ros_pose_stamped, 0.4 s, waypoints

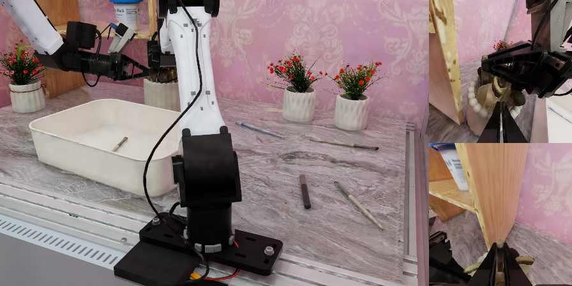R 520 64 172, 80 57 -19, 58 -81 -1, 11. L 468 96 132, 42 -89 -16, -84 -45 30, 4. Camera -438 -509 378, 84 38 -39, 41 -91 0
right_pose: {position: {x: 0.5203, y: 0.0639, z: 0.1722}, orientation: {x: -0.736, y: -0.234, z: -0.604, w: 0.195}}
right_gripper: {position: 0.0113}
left_pose: {position: {x: 0.4680, y: 0.0958, z: 0.1318}, orientation: {x: 0.698, y: -0.305, z: 0.487, w: 0.428}}
left_gripper: {position: 0.0038}

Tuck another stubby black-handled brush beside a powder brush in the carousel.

right_pose: {position: {x: 0.5175, y: 0.0604, z: 0.1574}, orientation: {x: -0.797, y: -0.252, z: -0.521, w: 0.170}}
right_gripper: {position: 0.0087}
left_pose: {position: {x: 0.4656, y: 0.0961, z: 0.1176}, orientation: {x: 0.714, y: -0.294, z: 0.466, w: 0.432}}
left_gripper: {position: 0.0048}
